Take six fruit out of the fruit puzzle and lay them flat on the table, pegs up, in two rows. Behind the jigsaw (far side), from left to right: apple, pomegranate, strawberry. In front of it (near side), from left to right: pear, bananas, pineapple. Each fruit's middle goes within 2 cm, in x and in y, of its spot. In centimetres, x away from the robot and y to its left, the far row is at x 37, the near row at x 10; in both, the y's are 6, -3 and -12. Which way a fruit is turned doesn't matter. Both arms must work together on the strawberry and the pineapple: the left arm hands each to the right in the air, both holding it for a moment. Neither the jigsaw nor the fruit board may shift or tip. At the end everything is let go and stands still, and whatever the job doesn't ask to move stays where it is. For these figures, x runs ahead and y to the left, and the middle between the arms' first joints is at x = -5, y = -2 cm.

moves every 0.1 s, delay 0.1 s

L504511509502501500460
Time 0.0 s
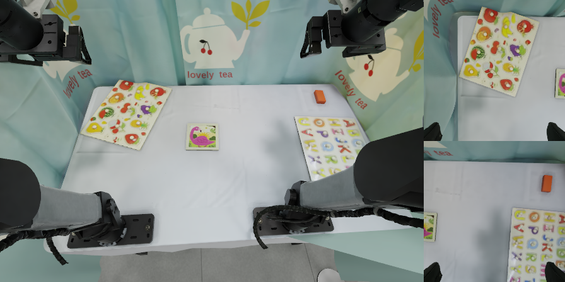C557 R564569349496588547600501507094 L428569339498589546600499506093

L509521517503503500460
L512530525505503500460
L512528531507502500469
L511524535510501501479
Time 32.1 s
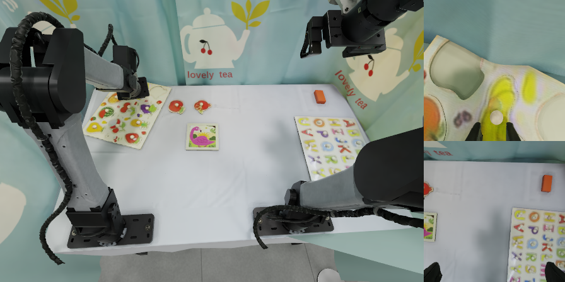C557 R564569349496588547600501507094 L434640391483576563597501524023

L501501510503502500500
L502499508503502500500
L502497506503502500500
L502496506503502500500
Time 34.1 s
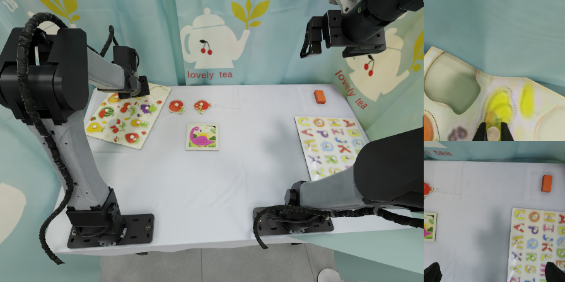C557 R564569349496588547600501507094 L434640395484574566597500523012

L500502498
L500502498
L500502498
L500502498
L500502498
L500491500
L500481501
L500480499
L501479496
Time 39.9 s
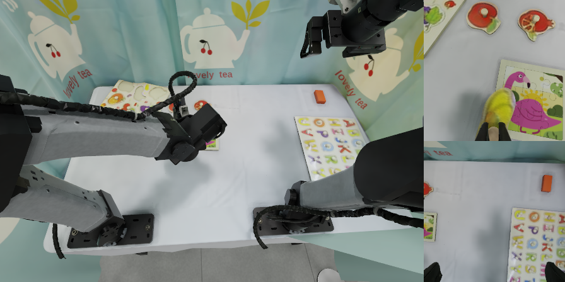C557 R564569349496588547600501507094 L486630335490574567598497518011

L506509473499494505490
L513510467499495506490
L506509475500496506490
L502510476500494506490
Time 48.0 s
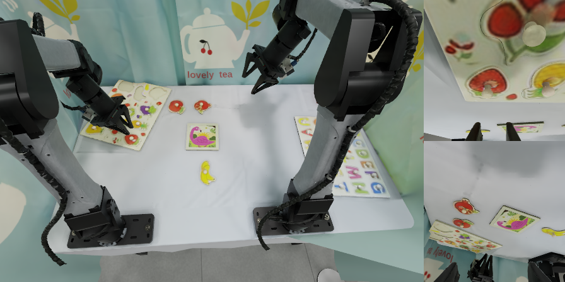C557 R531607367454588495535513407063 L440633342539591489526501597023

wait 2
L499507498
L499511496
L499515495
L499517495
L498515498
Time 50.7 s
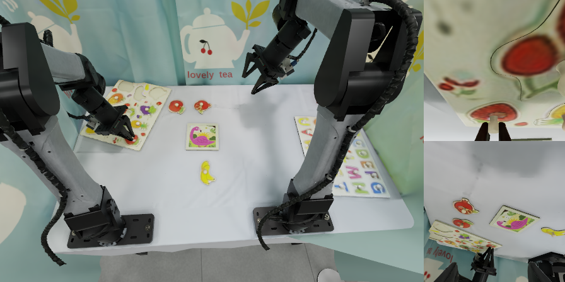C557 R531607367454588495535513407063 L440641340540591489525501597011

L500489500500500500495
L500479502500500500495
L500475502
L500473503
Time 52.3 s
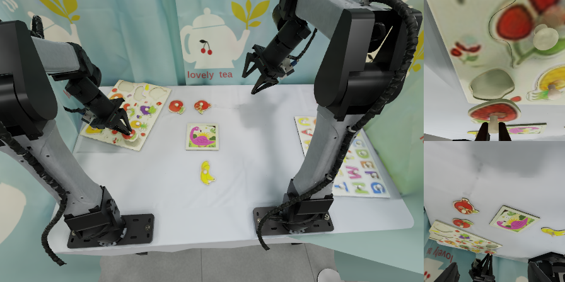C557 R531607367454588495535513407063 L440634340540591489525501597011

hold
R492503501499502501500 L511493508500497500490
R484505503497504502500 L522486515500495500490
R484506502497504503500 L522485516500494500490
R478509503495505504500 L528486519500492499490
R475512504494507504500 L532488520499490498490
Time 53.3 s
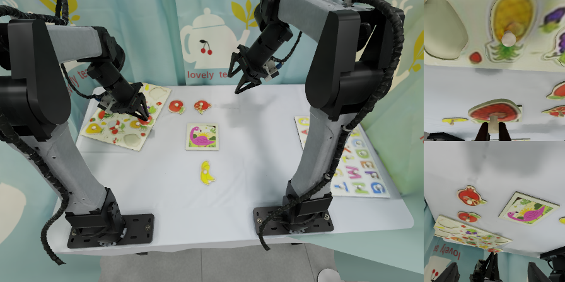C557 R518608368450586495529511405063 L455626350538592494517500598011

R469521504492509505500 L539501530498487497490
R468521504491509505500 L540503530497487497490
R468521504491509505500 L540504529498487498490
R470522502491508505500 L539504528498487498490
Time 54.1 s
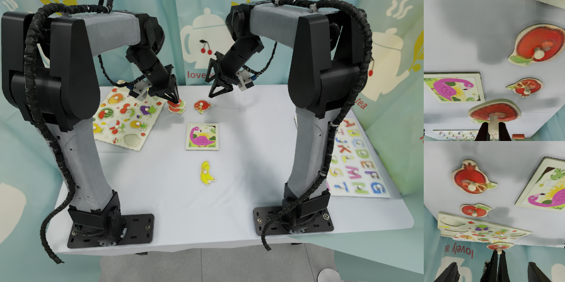C557 R500615370443582495516505401063 L477622364539592501500499600011

R489515500494504502500 L515509513499494499490
R492515499494504502500 L513509512499495499490
R493515498494503502500 L512510510499495499490
R492515498495503502500 L512510511499496499490
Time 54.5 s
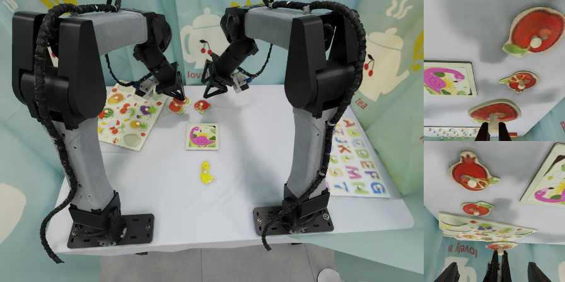C557 R497616371442581495513503401063 L481621367540592502495500600011

R492515497495502502500 L512510511499496500490
R492516496494502502500 L512510511499496500490
R492516496494502502500 L512510511500496500490
R494515496495502501500 L510510509500497500490
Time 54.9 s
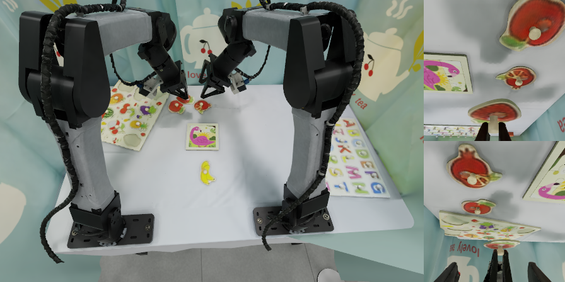C557 R495617371441580496511503401063 L484621368540592503493500600011

R496515496495502501500 L507510509
R497513496495501501500 L505510508
R498512497496501501500 L504511508
R499512497496501500500 L504511507
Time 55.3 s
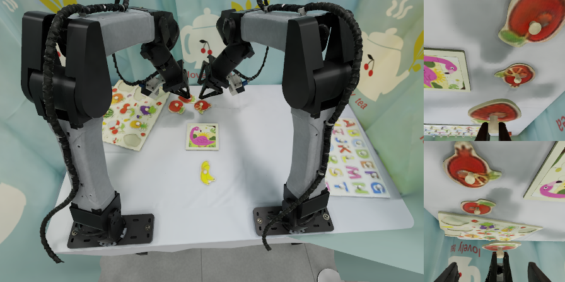C557 R494617371440580496510502400063 L485621368539592503491500600011

R499512497496500500500 L504511507
R499511496496500500500 L503510506
R499508497 L502505504
R499503498 L501501503
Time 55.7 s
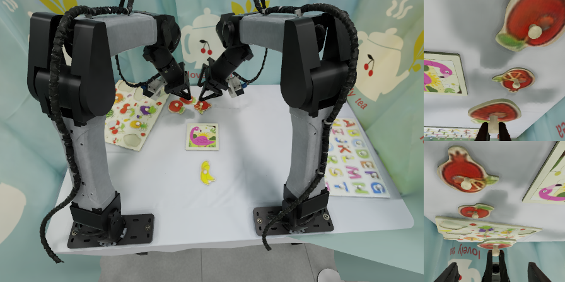C557 R494620371440580494509499400063 L486624370539592503490501600011

L501499501
hold
hold
hold
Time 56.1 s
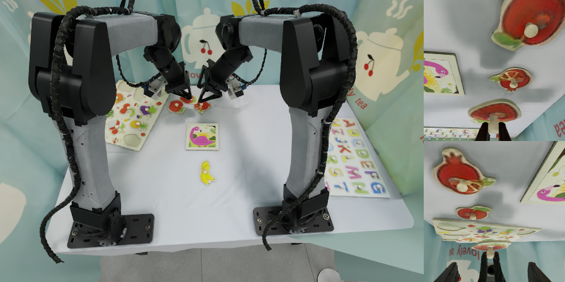C557 R493621370440580493509498400063 L486624370539592504490500600011

hold
R494504501
R488508502
R485510502
R485510503
R489507505
R493504506
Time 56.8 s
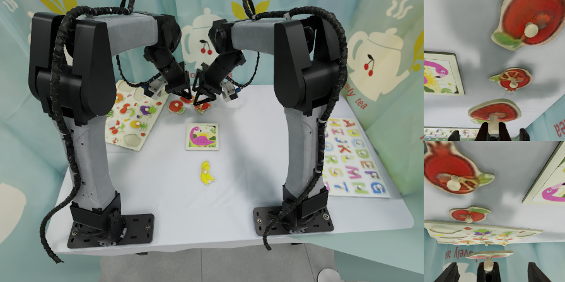C557 R489624370440579491511497401063 L486624370539592504490500600011

R495504506
R495505505
R495506504
R495507503
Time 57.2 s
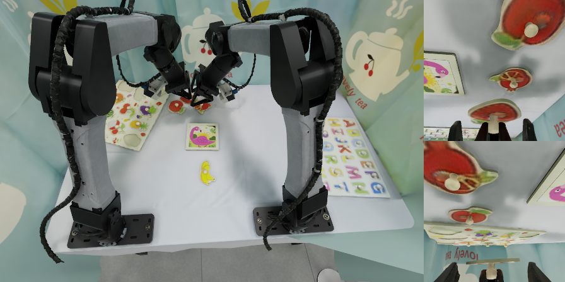C557 R487625370439579492510497401063 L486624370539592504490500600011

R497506503
R500506502
R502505502
R503504502
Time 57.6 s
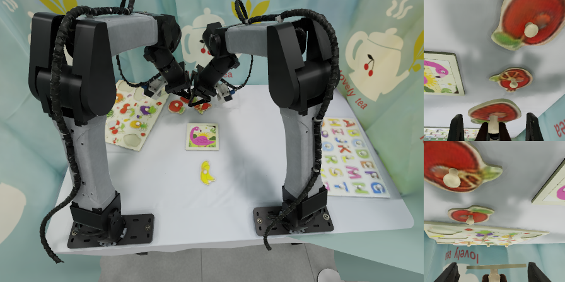C557 R485626370439579492510498401063 L486624370539592504490500600011

R503504501
R503504501
R503504501
R502503501
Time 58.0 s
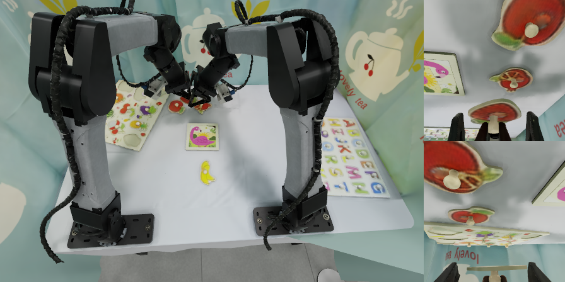C557 R485626370439579492510498401063 L486624370539592504490500600011

R502502501
hold
hold
hold
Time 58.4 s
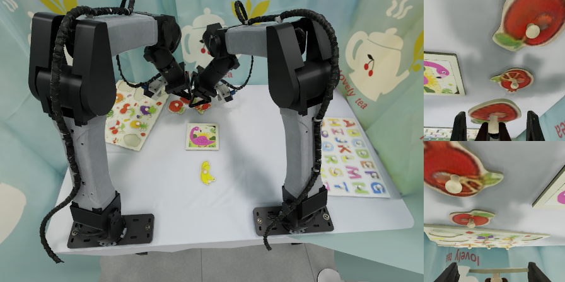C557 R486627371440580493509498400063 L486624370539592504490500600011

hold
R500500500500500500475
R500500500500500500475
R500499500500500500486
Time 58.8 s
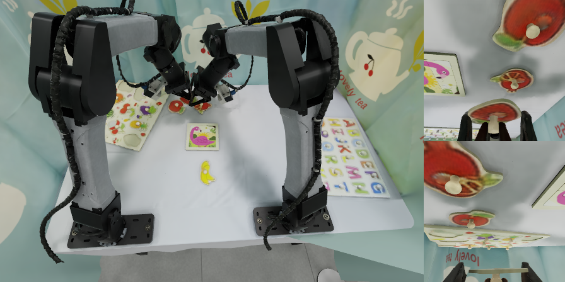C557 R486627370440580493509498400048 L486624370539592504490500600011

R500499502501500501492
R500499502501500501492
R500499502501500500492
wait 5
L500499499499500499514
L500499499499500499514
L500499499499500499512
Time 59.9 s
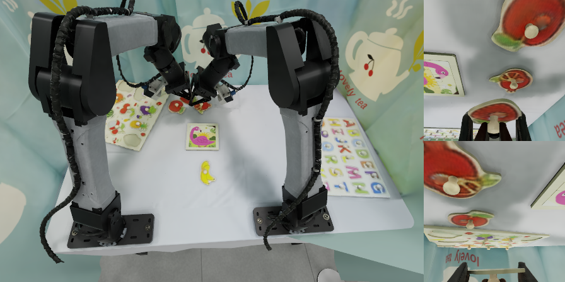C557 R486627370440580492510498400045 L486624370539592504490500599017

R499499502
R499499502
R499499502
R503499502 L496489499
R507499502 L492479499
R520499504501500499490 L479483494500503500500
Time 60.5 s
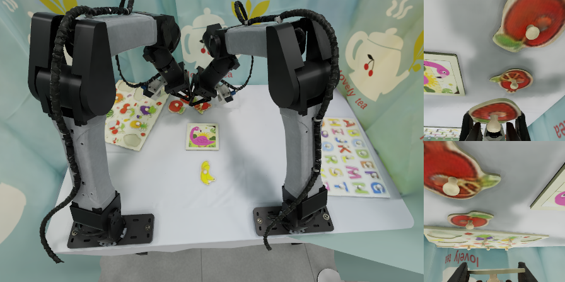C557 R486627370440580492510498400045 L486624370540592503490501599023

R534500505500501496490 L469490491501507500500
R539500504500501495490 L463497489502508500500
R543502501498500493490 L459504490503509501500
R543503498498498492490 L460508490504511501500
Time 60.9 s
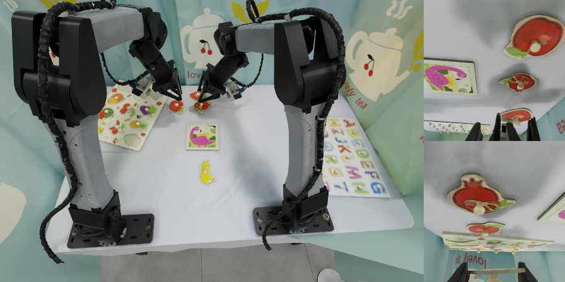C557 R495628376442582497506501400045 L477621366541591498494505600023

R544504498497497491490 L460508491505512501500
R532502496498497493490 L469505495505510501500
R531508498497497493490 L469506496506510501500
R532516499497498492490 L467507494506511501500
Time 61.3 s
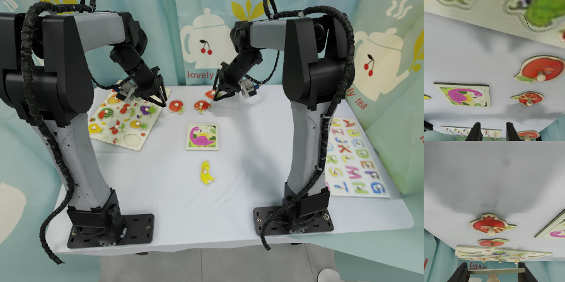C557 R507629379448585499504502400045 L466623362541591494502505600023

R536521501496498492490 L460510491505511501500
R527517498496498493490 L467508495505509502500
R519514496497498494490 L469509495505510502500
R509511494497497495490 L472511495504510503500
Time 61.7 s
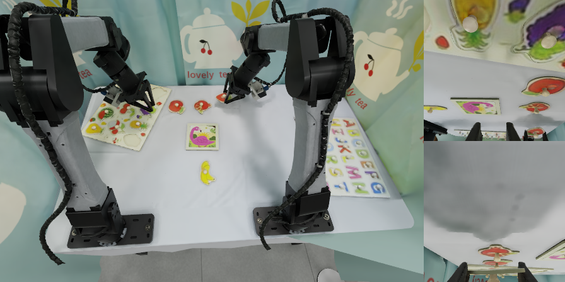C557 R517635381454589499503501400045 L456625359543590492509504600023

R503511492497497496490 L471513494504510503500
R502512492497498497490 L470513495503508503500
R501511492497498497490 L473514495502507504500
R501508491497498498490 L479513497502506504500
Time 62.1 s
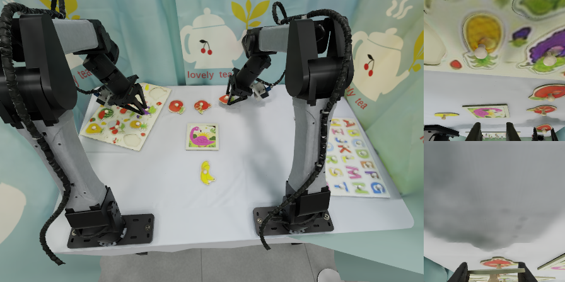C557 R519638382457590500504501400045 L450627357543590492516501599023

R500509488496498498490 L483516497501506504500
R500510487495498499490 L485517498500505504500
R499511486495498499490 L485518499500504505500
R499510486495498499490 L485520499499504505500
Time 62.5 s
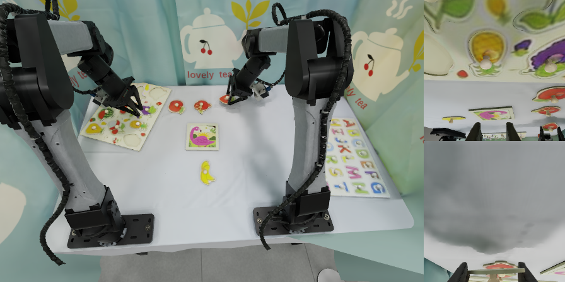C557 R520639383458591501504503400045 L447627356543590491521499598023

R499510486495498499490 L484522498499504505500
R499510487495498500490 L484522499499504504500
R498509487495498500490 L485520499499503504500
R498508486494498500490 L487518501500502504500
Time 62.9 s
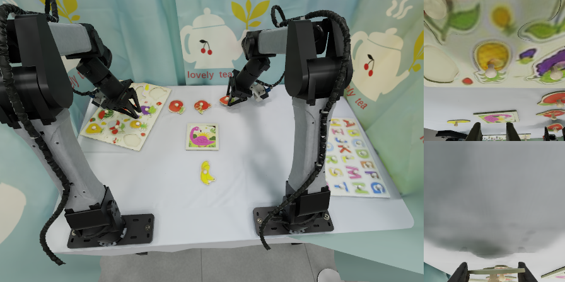C557 R520641383458591501504503400045 L445629355543590490524500597023

R499506486494498500490 L489516502500501505500
R499505486495498499490 L490515502500501505500
R499504487495498499490 L490515503500501505500
R499504487495498499490 L490514503500501505500
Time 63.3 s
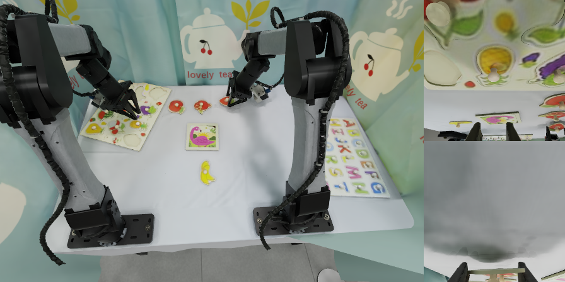C557 R520641383458591501504502400045 L445630354543590489525500597023

R499503487495498500490 L491513503500500504500
R499503489496498500490 L494509502
R499502492497499500490 L496504502
R499501496 L499501502
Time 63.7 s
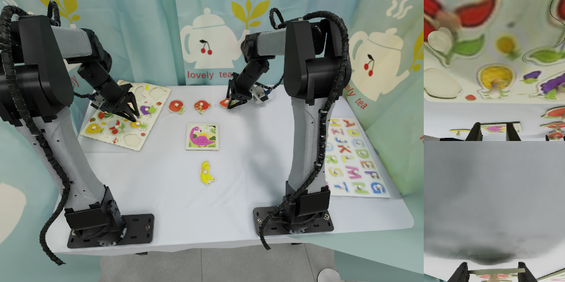C557 R520642381459591498505500400045 L443633355540591489525501597023

hold
hold
hold
hold
R500499501500500500518 L501509499
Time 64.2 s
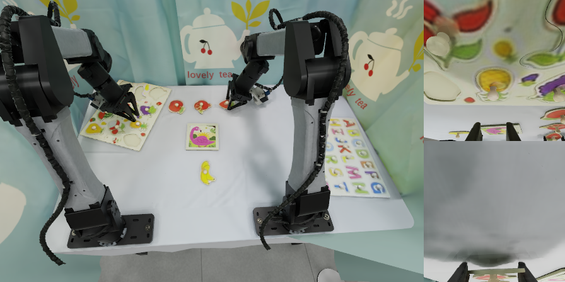C557 R519642380459591497506499400045 L443633355539591489525501597023

R500499501500500500518 L500516499
R500499501500500500513 L500518499
R500494501 L500514500
R500489501 L499509502
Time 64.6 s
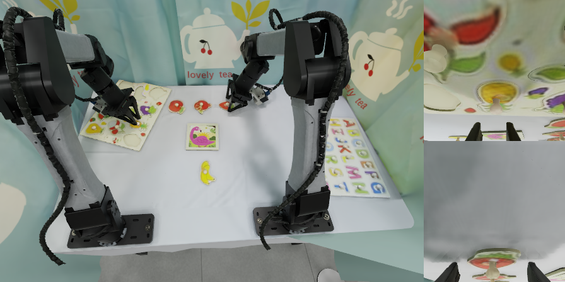C557 R519642380459591496506498400062 L443638354539591488525502597023

R499486502 L499505502
R499483504 L500505501
R499481506 L500505500
R499480506 L500505499
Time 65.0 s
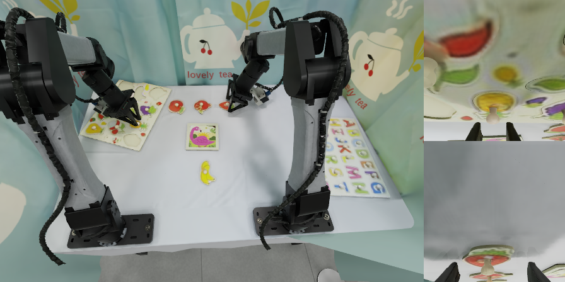C557 R520641379459591494506496400062 L443639355539591489525501597023

R499479505503500501500 L500505499
R499479505503500501500 L500504499
R499480505504500501500 L500503499
R499481506504500501500 L500502499
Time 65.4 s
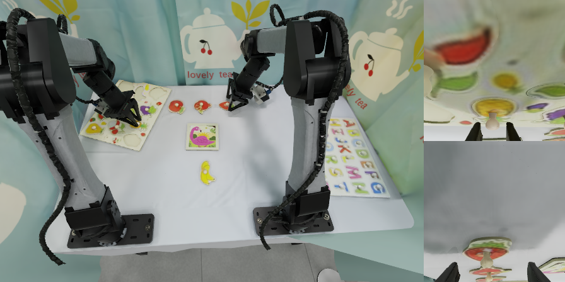C557 R520640378459591493506495400062 L443640355539591489525500597023

R499482507504500501500 L500502498
R498482507505500501500 L500502498
R498483508505500501500 L500501498
R499484507505500501500
